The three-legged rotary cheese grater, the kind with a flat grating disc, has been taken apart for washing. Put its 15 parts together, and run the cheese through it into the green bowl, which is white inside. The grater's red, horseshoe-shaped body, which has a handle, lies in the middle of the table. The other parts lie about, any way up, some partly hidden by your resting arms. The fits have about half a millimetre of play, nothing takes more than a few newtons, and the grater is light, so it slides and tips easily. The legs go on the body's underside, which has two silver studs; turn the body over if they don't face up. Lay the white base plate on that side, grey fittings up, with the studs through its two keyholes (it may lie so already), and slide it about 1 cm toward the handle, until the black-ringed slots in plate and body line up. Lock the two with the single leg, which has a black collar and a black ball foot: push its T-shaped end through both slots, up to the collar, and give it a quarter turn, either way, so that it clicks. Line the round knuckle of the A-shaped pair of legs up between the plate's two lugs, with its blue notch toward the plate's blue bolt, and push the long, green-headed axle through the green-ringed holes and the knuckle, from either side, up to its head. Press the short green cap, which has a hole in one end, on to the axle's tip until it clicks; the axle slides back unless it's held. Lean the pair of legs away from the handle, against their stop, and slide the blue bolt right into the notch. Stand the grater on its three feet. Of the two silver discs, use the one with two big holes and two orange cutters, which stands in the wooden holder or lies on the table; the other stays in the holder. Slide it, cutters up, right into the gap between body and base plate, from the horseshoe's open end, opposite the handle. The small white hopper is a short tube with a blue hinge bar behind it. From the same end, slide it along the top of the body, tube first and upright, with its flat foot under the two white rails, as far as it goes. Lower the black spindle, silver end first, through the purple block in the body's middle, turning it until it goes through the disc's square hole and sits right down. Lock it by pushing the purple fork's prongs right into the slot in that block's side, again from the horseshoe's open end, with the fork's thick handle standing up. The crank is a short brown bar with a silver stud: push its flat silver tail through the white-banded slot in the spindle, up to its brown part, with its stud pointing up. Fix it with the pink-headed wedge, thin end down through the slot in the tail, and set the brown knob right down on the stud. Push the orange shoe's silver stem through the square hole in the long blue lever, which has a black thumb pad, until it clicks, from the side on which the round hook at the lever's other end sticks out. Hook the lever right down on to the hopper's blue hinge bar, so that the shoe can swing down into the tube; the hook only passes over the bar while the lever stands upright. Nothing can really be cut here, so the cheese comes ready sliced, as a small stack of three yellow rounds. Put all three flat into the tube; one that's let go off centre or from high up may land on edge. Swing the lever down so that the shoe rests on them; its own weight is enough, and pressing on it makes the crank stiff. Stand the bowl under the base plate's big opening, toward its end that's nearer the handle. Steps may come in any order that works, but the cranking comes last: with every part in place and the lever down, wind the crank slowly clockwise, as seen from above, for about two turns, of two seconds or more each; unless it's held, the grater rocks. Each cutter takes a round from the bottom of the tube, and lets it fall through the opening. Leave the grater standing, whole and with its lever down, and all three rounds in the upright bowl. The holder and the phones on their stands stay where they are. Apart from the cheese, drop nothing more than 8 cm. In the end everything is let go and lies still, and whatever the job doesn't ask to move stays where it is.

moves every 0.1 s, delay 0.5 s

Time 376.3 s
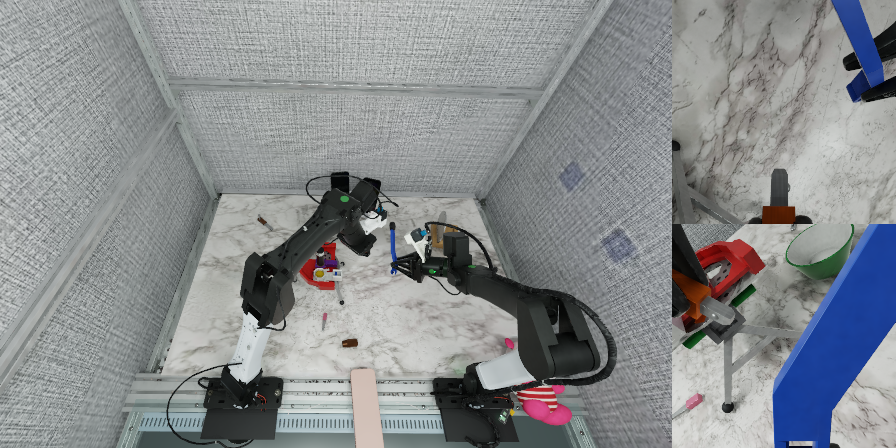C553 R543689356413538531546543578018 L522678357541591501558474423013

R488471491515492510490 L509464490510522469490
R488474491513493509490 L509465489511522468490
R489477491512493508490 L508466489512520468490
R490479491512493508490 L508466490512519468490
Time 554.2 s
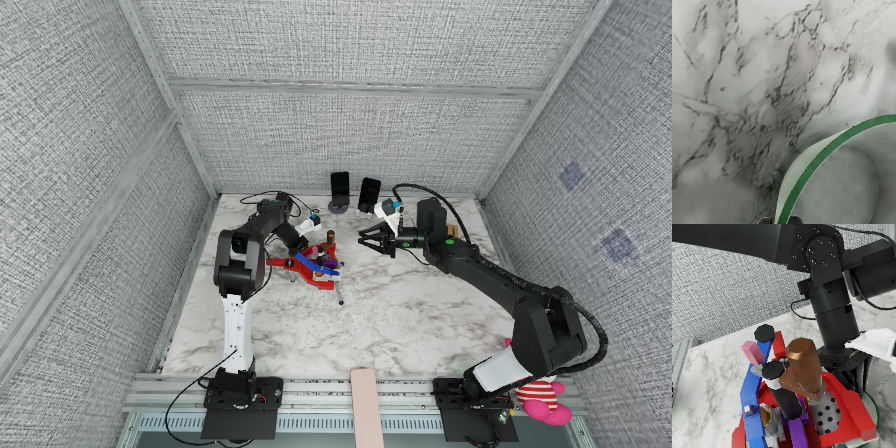C553 R515658357403522514519527594024 L476714380546589498555470422006

L503501494
L500501497
L498500499
hold
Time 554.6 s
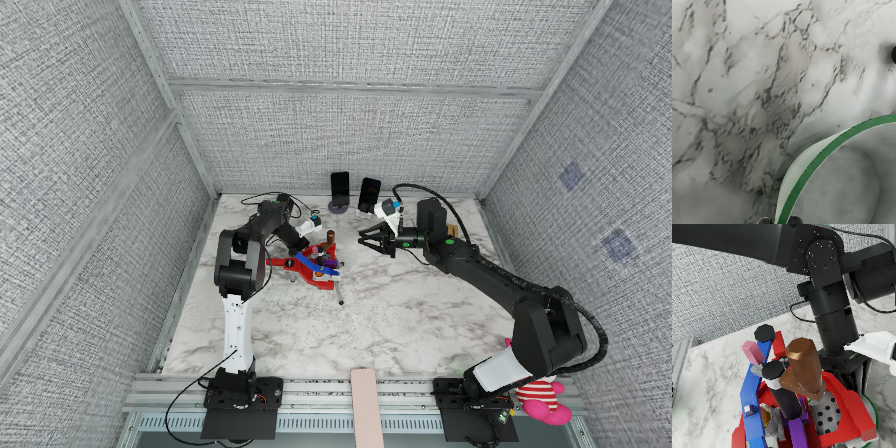C553 R515658357403522514519527594024 L477715378547588497554468422006

hold
hold
hold
L499500502
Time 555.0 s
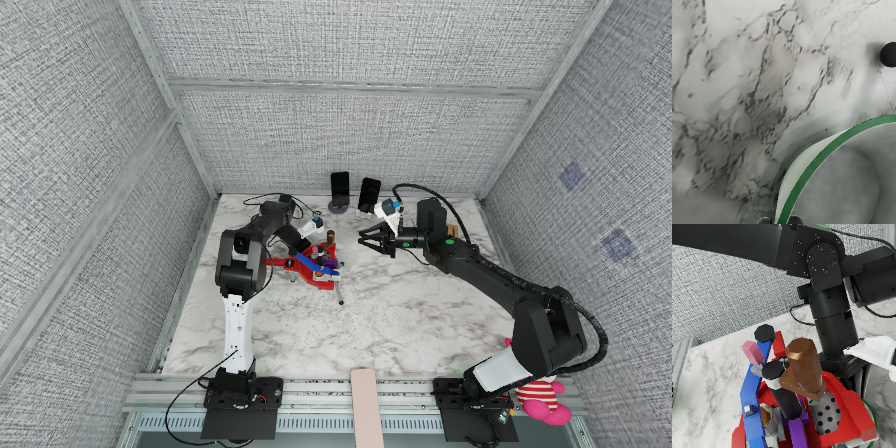C553 R515658357403522514519527594024 L478715377548588495553467422006

L499500502
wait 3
L500500501500500500517
L499499500500500500517
L499499501500500500514
L500498502
L499495504
L497492506
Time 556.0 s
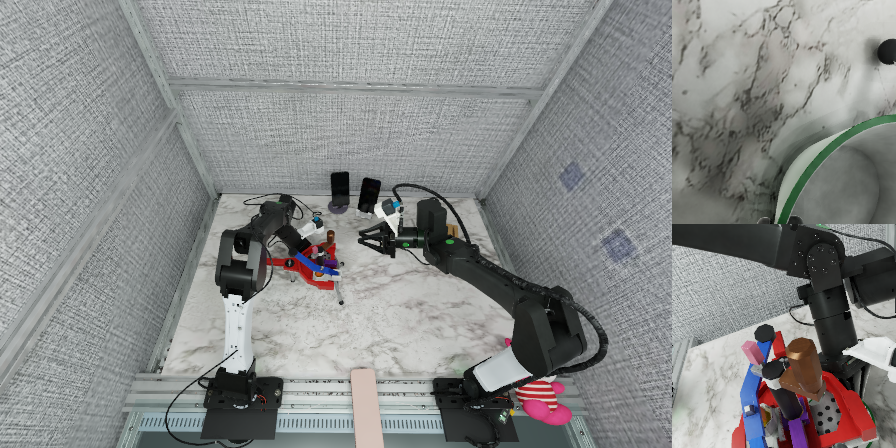C553 R515658357403522514519527594024 L478715377548588494553466423008

L497488507
L496485509503500499500
L494482509503499499500
L493482508
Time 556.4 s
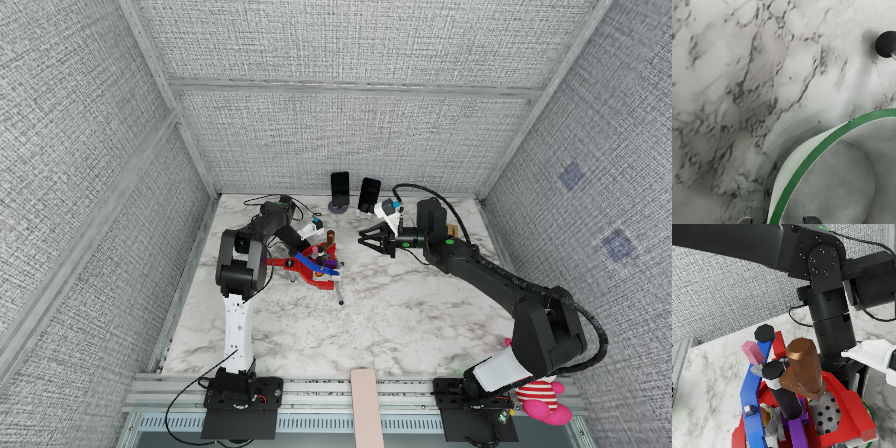C553 R515658357403522514519527594024 L478715376548588492553464423022

L492478509
L492474509
L493473510
L494477508
